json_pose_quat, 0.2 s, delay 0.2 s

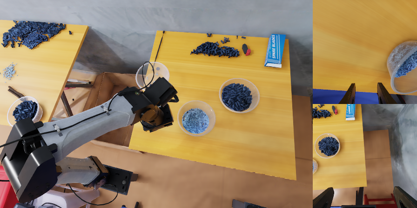R 269 -347 811, 47 0 -88, -2 -100 -1, 92. L 230 116 564, 8 -20 -98, 46 -86 22, 35. Camera 65 20 1221, 33 20 -92, 24 -96 -12
{"right": {"position": [0.269, -0.347, 0.811], "rotation": [0.003, -0.971, 0.009, -0.241], "gripper": 0.092}, "left": {"position": [0.230, 0.116, 0.564], "rotation": [0.110, 0.964, 0.242, 0.016], "gripper": 0.035}}

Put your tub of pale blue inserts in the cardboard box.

{"left": {"position": [0.236, 0.088, 0.572], "rotation": [0.121, 0.949, 0.289, 0.033], "gripper": 0.036}}
